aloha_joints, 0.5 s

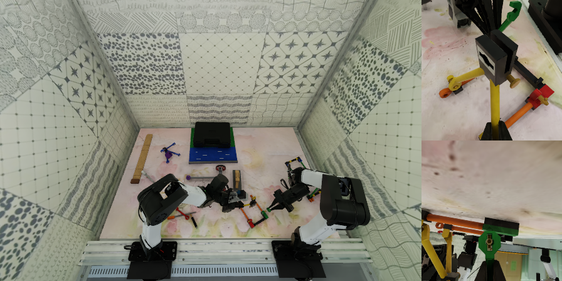R joints -9 95 43 -65 -40 37, 162 -225 54, -26 68 -68, -86 -48 -16, 6. L joints -52 109 46 22 39 27, 180 -91 49, -14 -85 -51, -99 14 5, 7. Camera -99 53 877, 64 0 -77, -1 -100 -1
[-0.904, 1.901, 0.794, 0.387, 0.680, 0.474, 0.08, -0.162, 1.651, 0.746, -1.140, -0.692, 0.642, 0.07]

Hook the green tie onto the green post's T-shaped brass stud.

[-0.902, 1.915, 0.790, 0.417, 0.685, 0.476, 0.00, -0.142, 1.651, 0.745, -1.139, -0.701, 0.663, 0.00]
